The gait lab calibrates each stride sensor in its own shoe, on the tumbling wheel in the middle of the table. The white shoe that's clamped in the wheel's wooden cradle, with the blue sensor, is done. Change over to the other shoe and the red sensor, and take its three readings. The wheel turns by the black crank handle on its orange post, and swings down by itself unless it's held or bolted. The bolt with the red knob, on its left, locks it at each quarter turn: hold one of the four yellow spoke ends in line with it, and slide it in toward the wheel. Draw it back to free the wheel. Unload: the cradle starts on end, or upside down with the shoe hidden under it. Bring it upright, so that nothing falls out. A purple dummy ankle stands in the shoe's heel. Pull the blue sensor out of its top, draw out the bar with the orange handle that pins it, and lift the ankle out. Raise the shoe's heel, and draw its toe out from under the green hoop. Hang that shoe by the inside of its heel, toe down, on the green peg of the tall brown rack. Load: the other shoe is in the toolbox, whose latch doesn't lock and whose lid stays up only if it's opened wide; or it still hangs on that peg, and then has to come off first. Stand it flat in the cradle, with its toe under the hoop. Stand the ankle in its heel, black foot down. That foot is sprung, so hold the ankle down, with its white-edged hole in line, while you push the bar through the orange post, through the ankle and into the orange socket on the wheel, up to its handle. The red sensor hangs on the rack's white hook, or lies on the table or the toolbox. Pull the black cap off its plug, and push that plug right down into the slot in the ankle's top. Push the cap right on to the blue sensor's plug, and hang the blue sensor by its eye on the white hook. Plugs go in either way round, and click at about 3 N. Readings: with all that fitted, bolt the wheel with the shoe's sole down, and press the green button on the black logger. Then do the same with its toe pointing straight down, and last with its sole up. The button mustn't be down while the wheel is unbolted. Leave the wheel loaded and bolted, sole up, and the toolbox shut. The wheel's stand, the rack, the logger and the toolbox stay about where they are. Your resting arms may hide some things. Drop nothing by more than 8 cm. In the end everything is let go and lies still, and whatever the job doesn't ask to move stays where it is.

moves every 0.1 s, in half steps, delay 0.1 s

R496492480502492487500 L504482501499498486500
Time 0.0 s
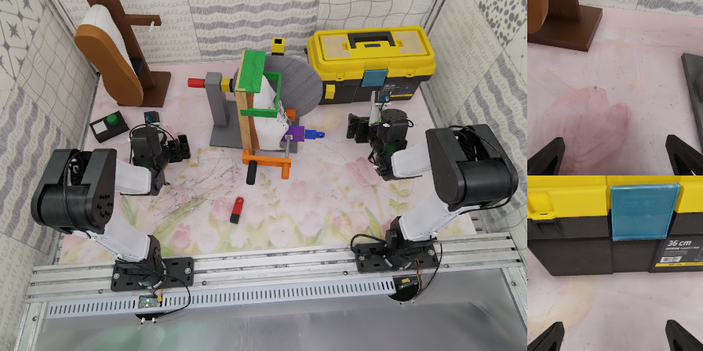C561 R573687402495539592600502504091 L428696389497552585599492509092

R494482460503482473500 L511466502500496469500
R486474444503474463494 L515446505501496457492
R479470439504470458494 L519432512504494448492
R471480437501468455494 L519434514501494445492
R466496433496468452500 L524442509497496444500
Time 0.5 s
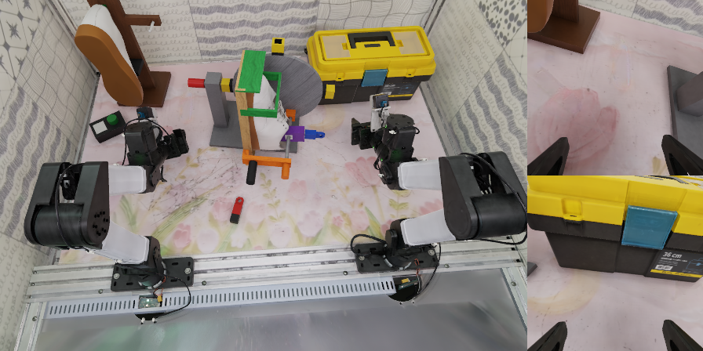C561 R572681394492535593598486513085 L429690389503552585596475511084

R463504430496468450495 L526446507494496442494
R464506432496470450500 L526444507494496442500
R464508432496472450495 L526442509496496442494
R466510433494474450500 L526440509496496442500
R468514433494476448495 L526440509496496442494
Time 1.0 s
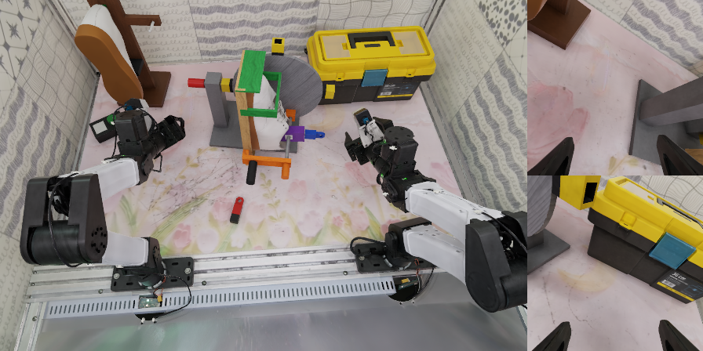C561 R563676382481534592585459532079 L433682390517552584583446516075

R468520433493476446500 L527436511496496442500
R468524433495478446500 L527434513496496442495
R470522435495480446500 L527432513496496442500
R471518439499482445494 L527432513496496442500
R474514444501484445495 L527430513496496442500
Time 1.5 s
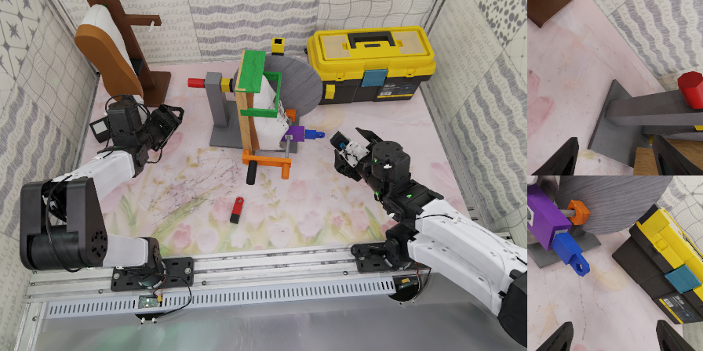C561 R552674369472537589562437546074 L438674391530548582560424523068

R474502450505484446495 L526430515496496442500
R475486456508486451500 L524428518497496444500
R472474461513486454495 L524428520497496444500
R468476462513486454500 L525428521497498444500
R466482464513486452500 L524432526495498444500
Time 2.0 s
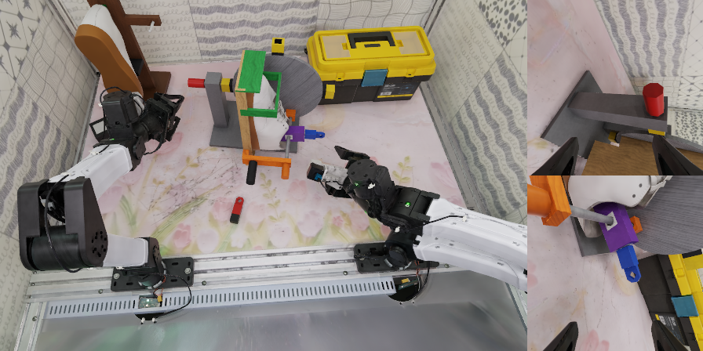C561 R541676356467544584530421553066 L442666393541541582532410529068

R467482466515484454500 L524432530497498444500
R465478470516484456500 L530448547499498455500
R461476471518482460500 L539462559503500467500
R456476472518482460500 L531468551506502480500
R454478473518480460500 L519466533510500488500
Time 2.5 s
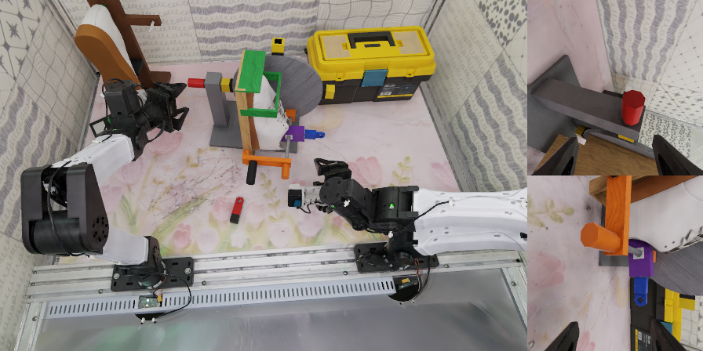C561 R530675347465548580496414550065 L447663399549535580507407537068

R450476475518480460500 L502458518513498493500
R448476476519478461500 L499458516513498495500
R447476478519476461500 L499462515512498498500
R445478479519474461500 L499464515512500498500
R443480481518474460500 L498468513510500500500
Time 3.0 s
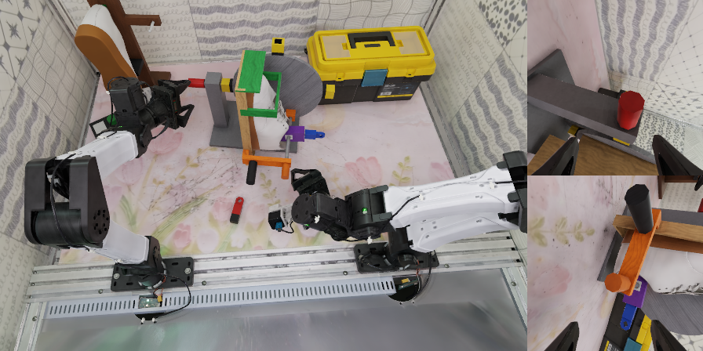C561 R518675341464551578465415540065 L449661401550533580503407536068

R441482481518472460500 L498478509508500500500
R440482484520470459500 L500490502
R438482486520468459500
R438484488519470461500
R439484490516472466500
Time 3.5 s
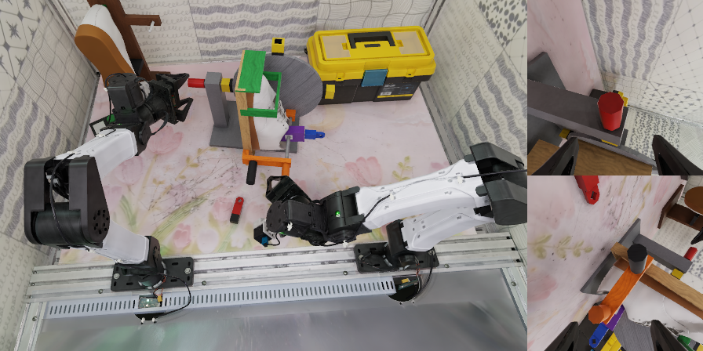C561 R506674337462553576439424522065 L449658403550529582503405532068

R449488492513474473500
R461494500509480482500
R471500506506486489500
R476502513505492493500
R478500515504496497500
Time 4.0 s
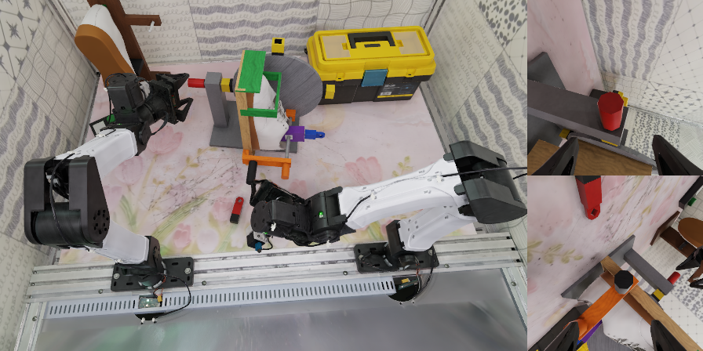C561 R499674337460554574426433509065 L449658403550529582503405532068

R478498515
R480500514502498500500
R480500514
R482498514500498498500
R486496509
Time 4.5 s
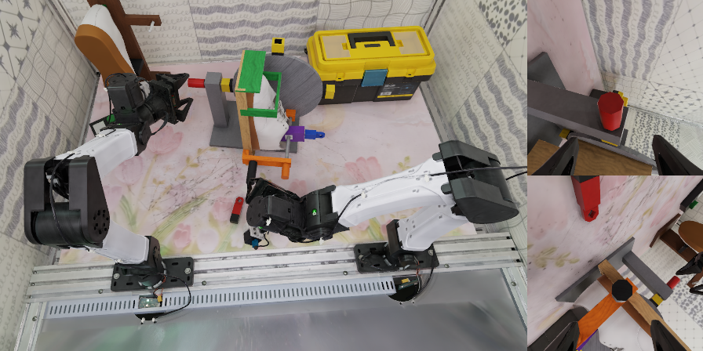C561 R496676339460554574425434507065 L449658403550529582503405532068

R489492504
R490490502
R491490504
R493490504
R495492503
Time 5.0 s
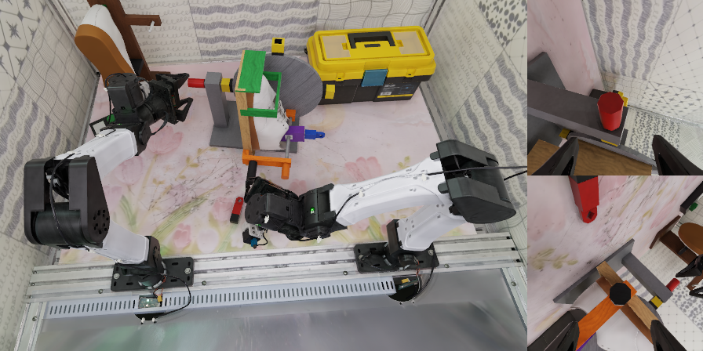C561 R495676340460554574425434507065 L449657403550529582503405532068

hold
hold
R502504502
hold
hold
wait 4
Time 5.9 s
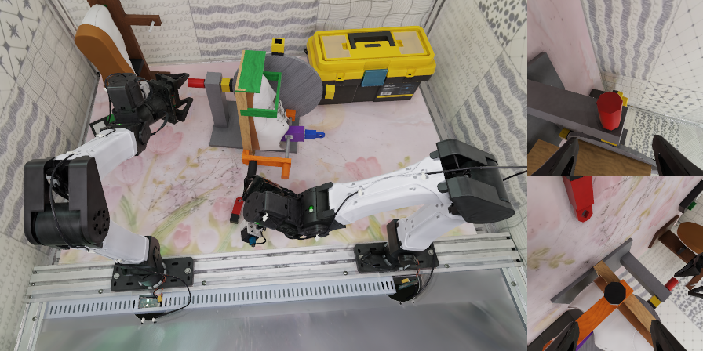C561 R495675340460554574425434507065 L449657403550529582503405532068

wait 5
R492512512500502502491 L501508516498500500487
R484520524501502504491 L504516530498500500487
R484520522501502506495 L502518532498500500493
R482516520501500506500 L506512538
R483514518501500506500 L508496539506500499500
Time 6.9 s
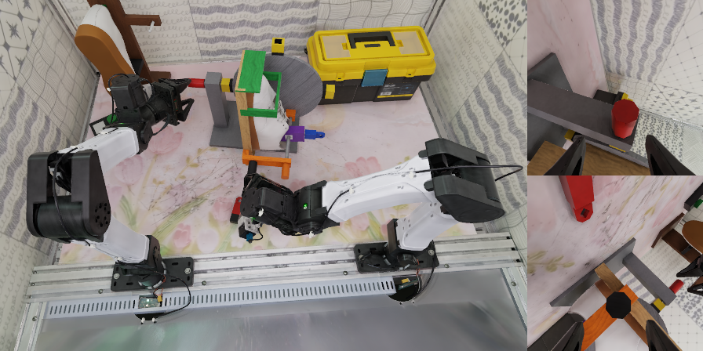C561 R493678343461554575425435508057 L449662404550533580503407536055

R486518519 L511488543510498500500
R491514514 L506486538510498500500
R490510510 L505486536508496500500
R490508510 L503486536508496498500
R490510512 L504486538508494498500
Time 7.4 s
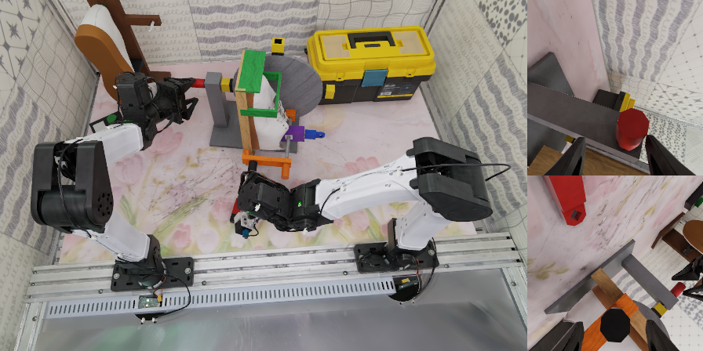C561 R491680347461554575425434509057 L451663407552532579504407536055

R491512514 L504490538506494499500
R490510512 L504492538506494499500
R491506508 L499488535506494499500
R495504503 L496488529506494499500
R496500501 L495486526506494499500
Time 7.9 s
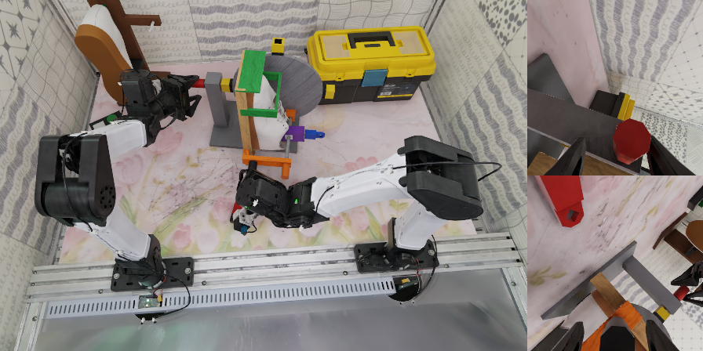C561 R490682349461554575425434509057 L453664410552532579505406535055

L495486524506494499500
L495486524506494499500
L495488524506494499500
L496488521504494499500
R502504500 L498494513
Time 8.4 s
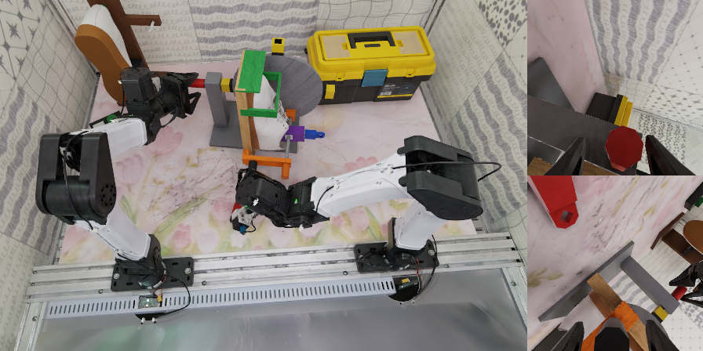C561 R489682349460553575426433508057 L453663411551531580504406534055

R502506500 L499496506
R504506499
R502504500
R502504500
hold
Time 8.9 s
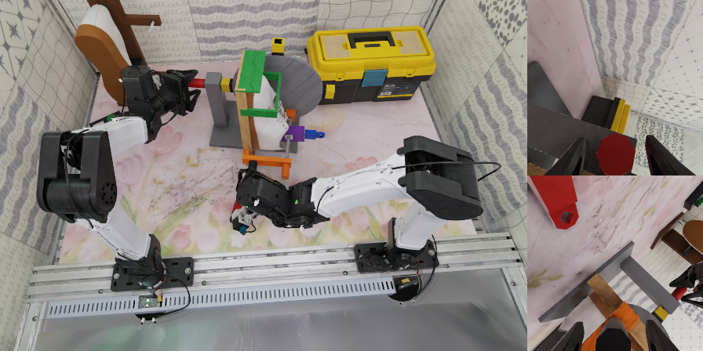C561 R489682349460553575426433508057 L452662413549530582503406533055

hold
R500502500500500500460 L500502498500500500460
R500500500500500500460 L500502498500500500460
R500500500500500500463 L500502498500500500465
R500500500500500500478 L500500498500500500475
R500500500500500500479 L500500498500500500475
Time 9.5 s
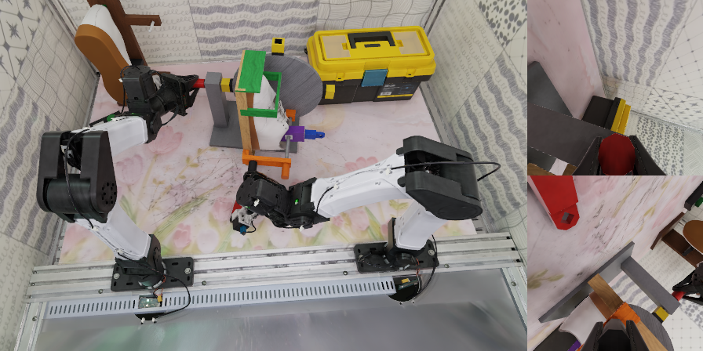C561 R489682349460553575426433508023 L452662413549530582503406533026

R500500500500500500479 L500500498500500500475
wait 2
L488500500
L474502503500496500490
L478502502
L470500504
L464500505500496502490
L460502506
L468502504
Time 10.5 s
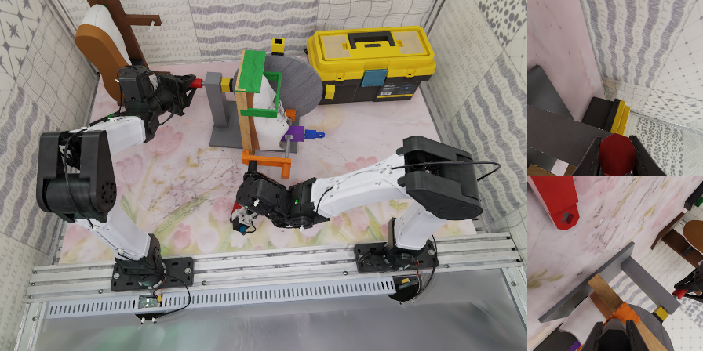C561 R489682349460553575426433508023 L450662413549530582503406533026

L471502506500494502490
L471500506500494502490
L467502507500494502490
L462502506500492502490
L465500507500494502490
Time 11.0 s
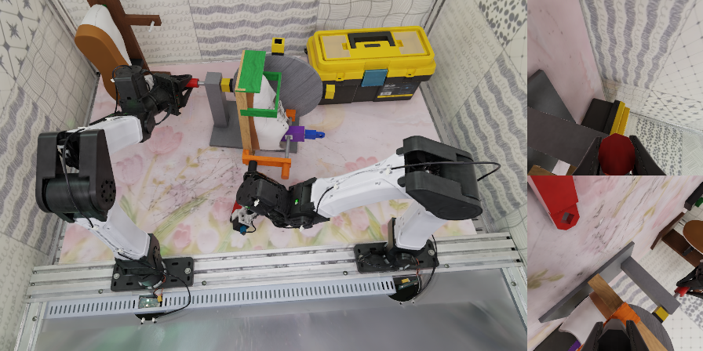C561 R489682349460553575426433508023 L447662413549530582503406533026

L469500506500494502490
L473500506500494502490
L471502506500492502490
L471502506500492502490
L473502506500492502490
L473500506500494502490
L473500506500494502490
L475500505500494502490
R521506494501498504490 L480500504
R543510489500498508490 L486502503500496500490
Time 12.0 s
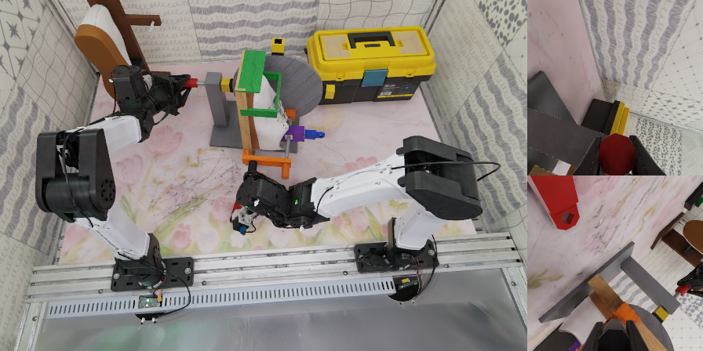C561 R490683349460553575427433508023 L447662413549530582503405533026

R563514487499498504490 L494502501500498500490
R565508487 L500502500500500500490
R561498488498496502490
R563494489498496500490
R565486489
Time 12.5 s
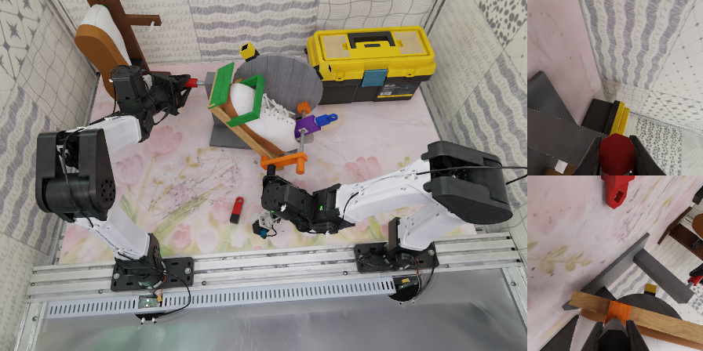C561 R503685348459552575427432508023 L447662413549530582503405533026

R567480488499498496490
R562472492
R554470493
R544472493
R529482494
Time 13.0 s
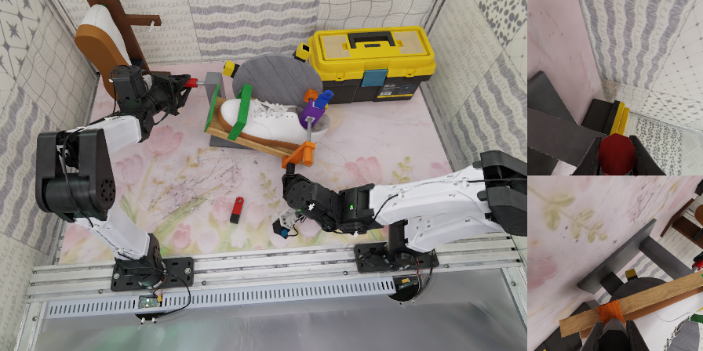C561 R515681346459552575428431508023 L447662413549530582503405533026

R524482495
R520484496
R520482496
R520482496
R518482496
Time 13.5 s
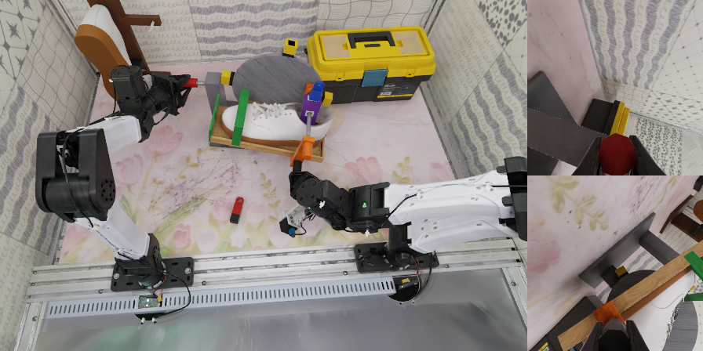C561 R518677346459551575428431508023 L447662413549530582503405533026

R518482496499500494490
R520482496499500494490
R518484496499500494490
R514488497501500494490
R511492496501500494490
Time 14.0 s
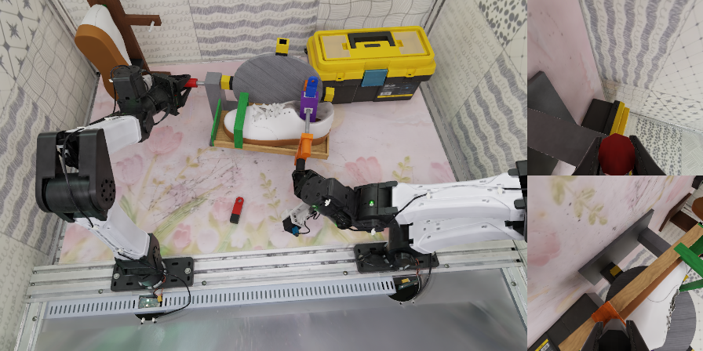C561 R520675346459551575428431508023 L447662413549530582503405533026

R510492498500500492490
R512492498501500494490
R512492498501500494490
R510494498
R508498498
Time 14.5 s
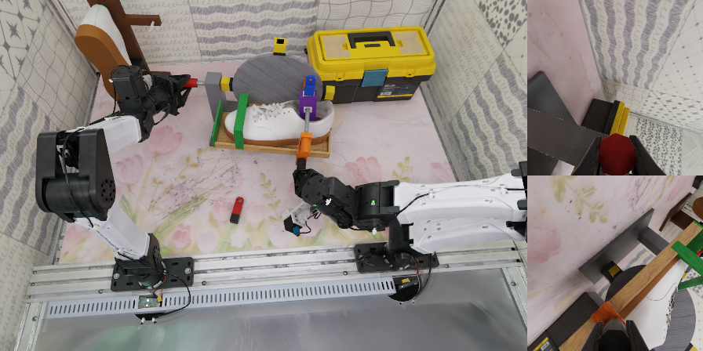C561 R520674346459552575428431508023 L447662413549530582503405532026

R508500498
R508500498
R506500499
R508500498 L515500495500504498490
R506500499 L531500492500506498490
R506498499 L547500488500510498490
R506498499 L562500483499512496490
R506498499 L572500481499514496490
